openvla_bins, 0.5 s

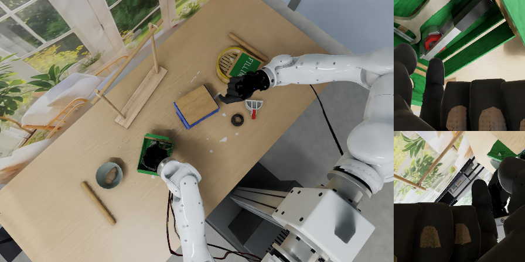R 103 -131 965, -57 40 71, 73 -15 67, 18, tips -2 -138 175, 3 -176 180, 3 -140 115, 13 -136 104, 23 -130 90. L -151 85 1030, 21 -10 97, -96 -22 18, 15, tips -22 139 180, -21 175 183, -9 137 114, 2 136 103, 13 133 91. Camera 1130, 1 -20 -98

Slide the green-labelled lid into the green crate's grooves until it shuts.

147 113 133 65 128 168 55 128 128 128 128 128 128 128 128 128 128 128 128 128 128 128 127 128 129 128 128 128 47 128 128 128 128 128 128 128 128 128 128 128 128 128 128 128
